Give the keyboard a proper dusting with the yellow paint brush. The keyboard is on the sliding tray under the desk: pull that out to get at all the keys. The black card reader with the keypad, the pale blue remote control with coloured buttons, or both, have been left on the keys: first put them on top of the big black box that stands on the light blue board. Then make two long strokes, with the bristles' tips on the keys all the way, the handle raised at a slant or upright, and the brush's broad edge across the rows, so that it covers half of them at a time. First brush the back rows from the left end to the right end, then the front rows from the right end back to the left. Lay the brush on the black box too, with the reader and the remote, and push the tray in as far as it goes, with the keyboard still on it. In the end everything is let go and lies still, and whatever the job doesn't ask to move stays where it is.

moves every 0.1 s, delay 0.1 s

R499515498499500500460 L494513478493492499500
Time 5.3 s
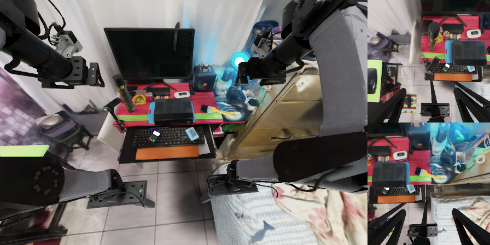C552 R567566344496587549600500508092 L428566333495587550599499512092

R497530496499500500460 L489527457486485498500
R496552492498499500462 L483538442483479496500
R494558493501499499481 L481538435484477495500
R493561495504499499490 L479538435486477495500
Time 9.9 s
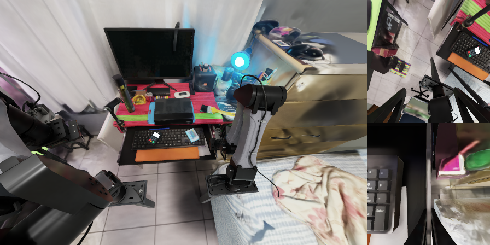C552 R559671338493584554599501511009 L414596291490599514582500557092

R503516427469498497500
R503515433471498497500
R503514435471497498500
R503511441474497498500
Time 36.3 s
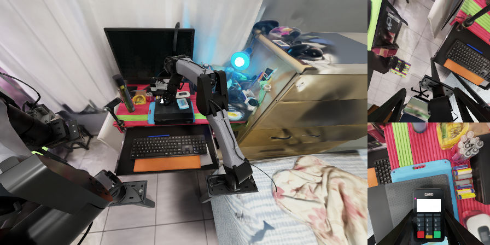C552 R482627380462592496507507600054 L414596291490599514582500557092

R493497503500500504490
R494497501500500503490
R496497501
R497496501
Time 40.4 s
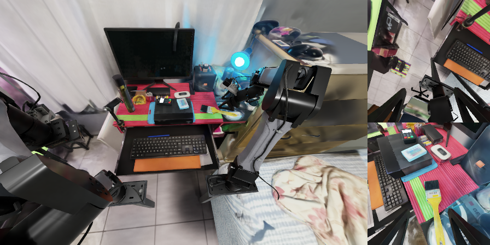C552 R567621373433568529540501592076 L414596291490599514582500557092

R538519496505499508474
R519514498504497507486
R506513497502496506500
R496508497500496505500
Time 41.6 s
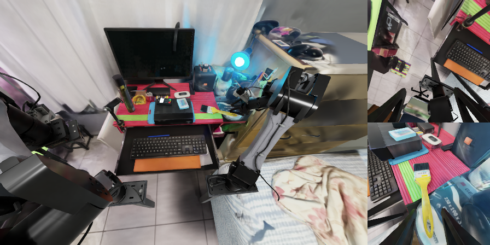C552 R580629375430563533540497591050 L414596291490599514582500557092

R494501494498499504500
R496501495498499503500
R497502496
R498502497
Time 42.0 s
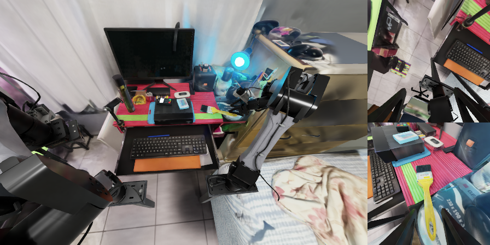C552 R578629374428562531539499592050 L414596291490599514582500557092

hold
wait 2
R500507501
R500514502
R500521503
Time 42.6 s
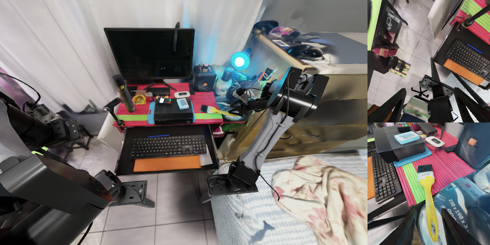C552 R578630373427562530539501592050 L414596291490599514582500557092

R501527504501499499500
R502525504
R502520505503499498500
R502514505503499497500
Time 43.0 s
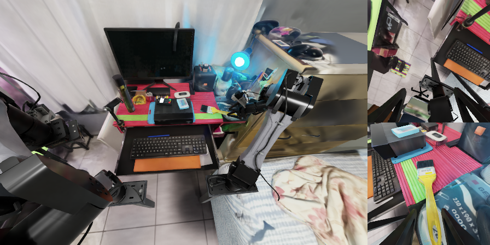C552 R578636373426561529539504592050 L414596291490599514582500557092

R502511505503499497500
R502509504503500497500
R501509504502500498500
R501508503502500498500
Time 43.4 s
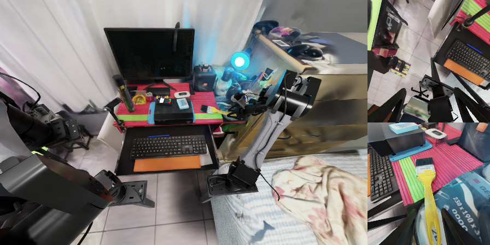C552 R578638373426561529539503592050 L414596291490599514582500557092

R501507503
R501506503
R501506503
R501505502
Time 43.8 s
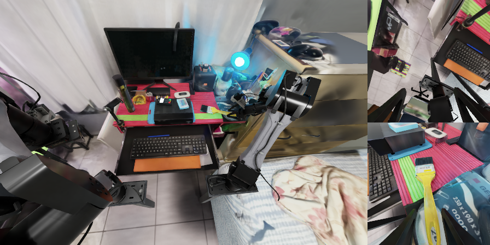C552 R578638374427561530539502592050 L414596291490599514582500557092

R500504502
R500502501
hold
hold
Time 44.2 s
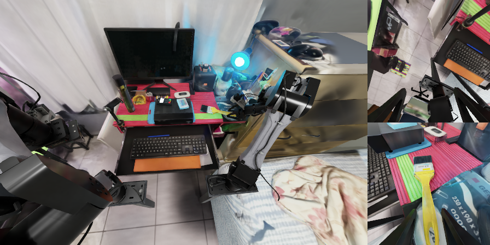C552 R579639374427562531539500592050 L414596291490599514582500557092

hold
R498499498498499500460
R497498496497499501460
R496497493496499502469
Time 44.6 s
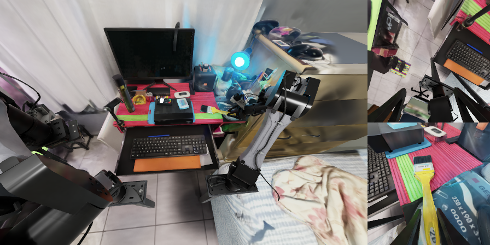C552 R578639374427562531539500592032 L414596291490599514582500557092

R495496490494499503468
R496475482493500503468
R498454475493501503490
R497434470494501501490
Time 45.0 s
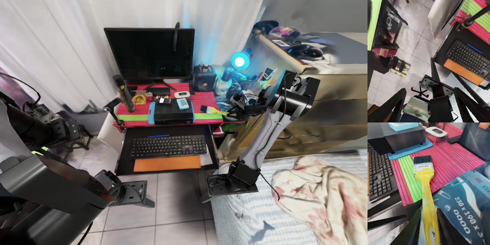C552 R577639372426561528538504592032 L414596291490599514582500557092

R496417468
R488415465499499496490
R480423461498498495490
R473435457497498493490
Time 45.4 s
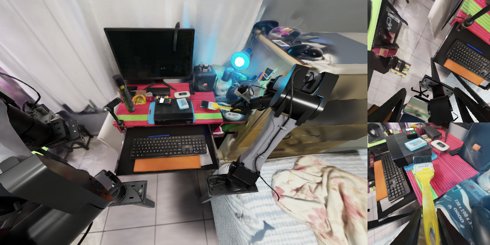C552 R575617365428564527538503592032 L414596291490599514582500557092

R469444454495498492490
R461452452495497489490
R457457451495498487490
R453463449495498485490
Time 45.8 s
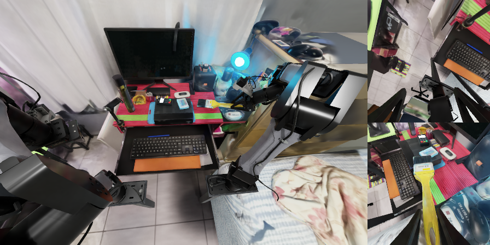C552 R566604355433571525534499594032 L414596291490599514582500557092

R452468450496499483490
R453472450496501483490
R454475449495502482490
R455477464501504483490
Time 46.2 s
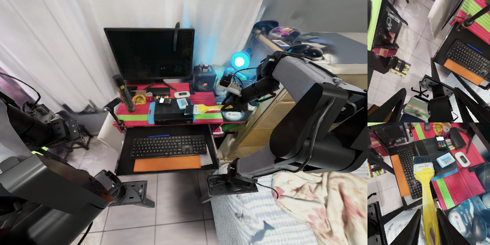C552 R548594340444581519525494597032 L414596291490599514582500557092

R455480479506505483490
R450496487505503485490
R446509494503501487490
R445522497501500487490
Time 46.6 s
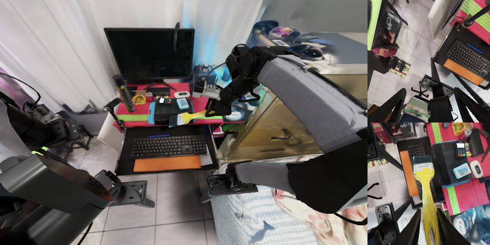C552 R526593327458590511511492599032 L414596291490599514582500557092

R444529501502499487490
R444534508504501487490
R443534515507502487490
R441533520509503488490
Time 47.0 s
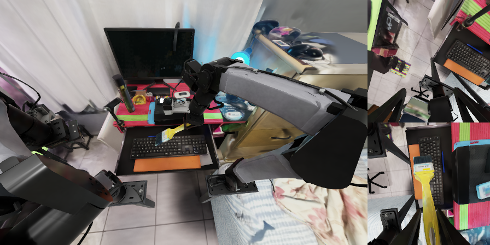C552 R507607320474597500498500600032 L414596291490599514582500557092

R438529523511502489490
R435520527513502493490
R435515528513502496490
R442508528512503498490
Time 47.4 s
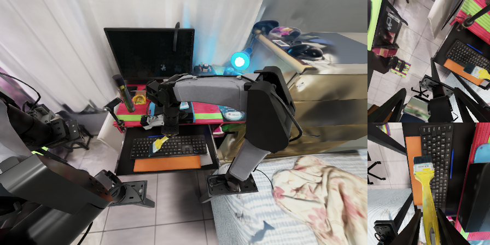C552 R488622321491600499492500600032 L414596291490599514582500557092

R449504528511503500490
R454499529510503502490
R456496530509503503490
R464493527508504503490
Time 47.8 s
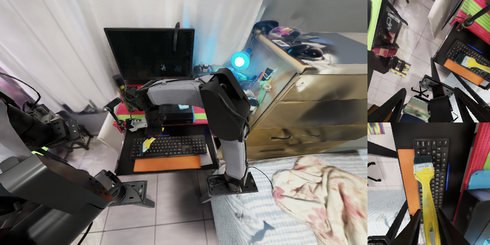C552 R473628325493600502491497600032 L414596291490599514582500557092

R472492522507503502490
R484490516506503501490
R489489514506503500490
R493489512506503500490
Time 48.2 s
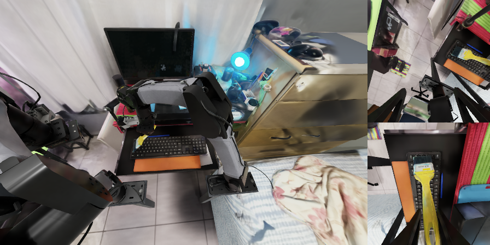C552 R466630329491600504492496600032 L414596291490599514582500557092

R495488511506502500490
R496488510505502501490
R497487510505502501490
R496487510505502501490
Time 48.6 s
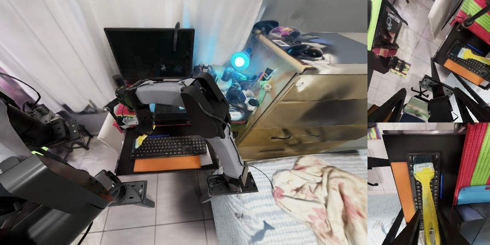C552 R465630329492600504492496600032 L414596291490599514582500557092

R497487510506502501490
R497487510506502501490
R497489509505502501490
R498491506503501501490
R499494504
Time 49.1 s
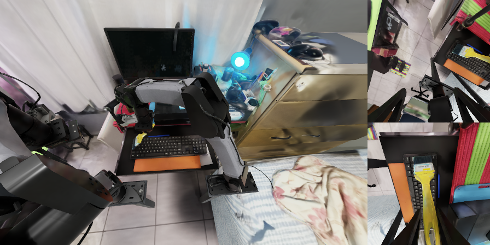C552 R464628331491599508494492599032 L414596291490599514582500557092

R501497501
hold
hold
hold
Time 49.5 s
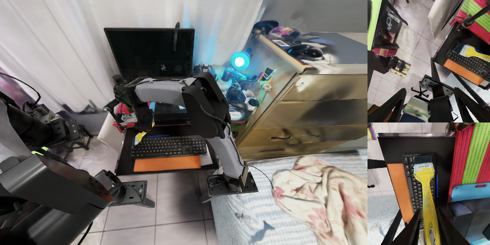C552 R464628331491599508494491599032 L414596291490599514582500557092

hold
R501508505502502502490
R503518510504503504490
R508522510505504504490
R509518511505504505490
R510509512505502505490
R516508512505500503490
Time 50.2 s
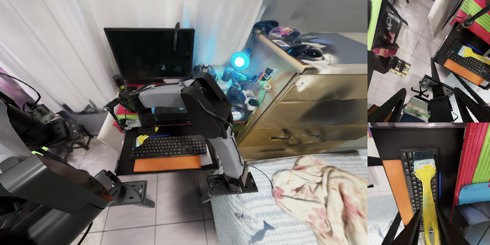C552 R468635330491599509495490599032 L414596291490599514582500557092

R527505511504499501490
R535501510503498501490
R545498510503498500490
R550497509502497500490
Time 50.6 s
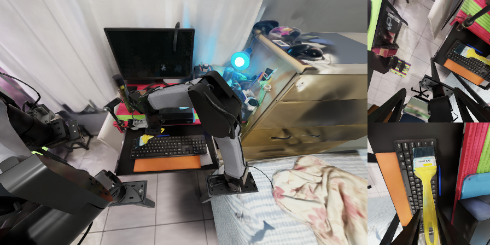C552 R475637332491599510497490599032 L414596291490599514582500557092

R550496507502496500490
R549496506502496501490
R546497505501495502490
R545497504501495503490
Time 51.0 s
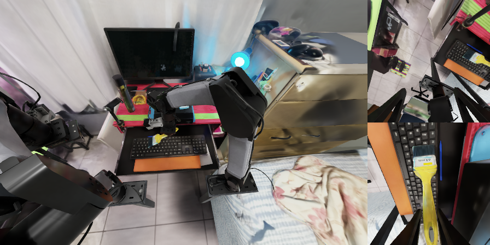C552 R495636333495600509497491600032 L414596291490599514582500557092

R545497505501495503490
R544498504501494503490
R544498504501494503490
R543499503502493503490
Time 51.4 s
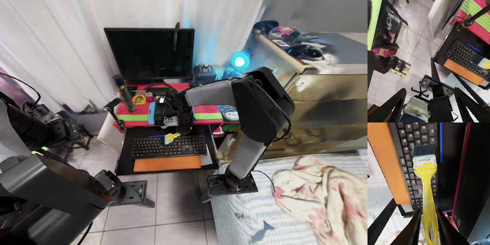C552 R512636335497600509498491600032 L414596291490599514582500557092

R543499503502493503490
R543499503502493503490
R542500504502493503490
R542500504502493503490
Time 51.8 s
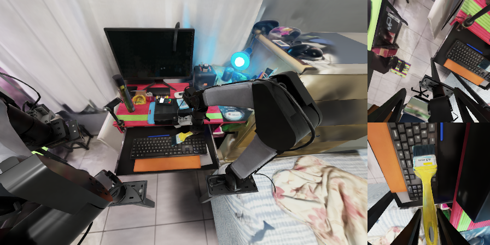C552 R529635337499600509498491600032 L414596291490599514582500557092

R542501504502492503490
R542501504502492503490
R542501503502492503490
R542501503503492503490
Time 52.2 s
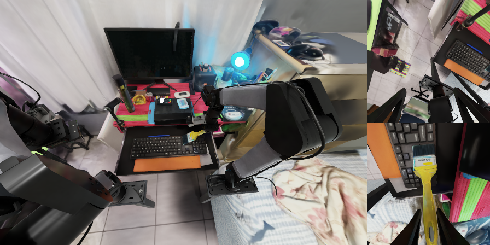C552 R543635339499600510498490600032 L414596291490599514582500557092

R542502504503492502490
R542502504503492502490
R543501510503492502490
R544500515504492501490
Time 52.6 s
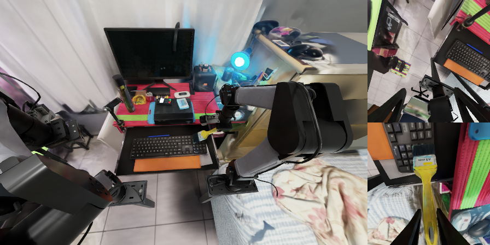C552 R559635341500599511499489599032 L414596291490599514582500557092

R540500506500493502490
R536501498496494504490
R522484492498495502490
R510467488500495501490
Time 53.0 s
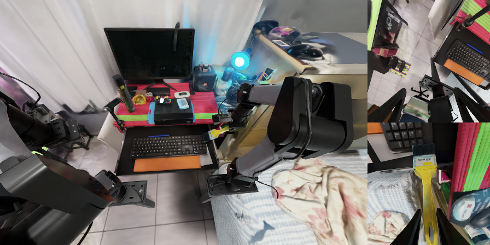C552 R576634342502599510501490599032 L414596291490599514582500557092

R497467481502495500490
R493471475504496498490
R490487467501497499490
R487503460497497500490
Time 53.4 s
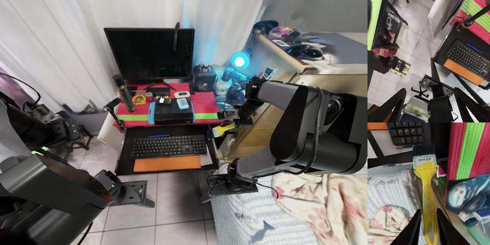C552 R577623340504598517499483598032 L414596291490599514582500557092

R487511462494497501490
R489510470495497501490
R492507479497498501490
R493506484498498501490
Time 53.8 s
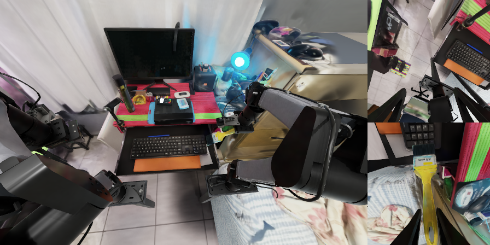C552 R574624331504599516498484599032 L414596291490599514582500557092

R494506486497498501490
R495506488497499501490
R495506490497499501490
R496506490497499501490
